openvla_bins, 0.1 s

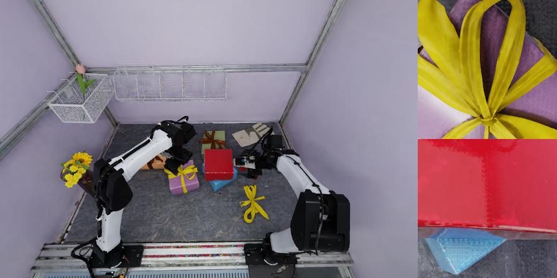R 151 123 755, -64 21 74, 0 -96 28, 78. L -132 135 753, 0 65 76, 54 -64 55, 74. Camera 791, -1 -64 -77

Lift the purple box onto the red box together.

128 128 128 128 128 128 226 128 130 131 129 128 128 218
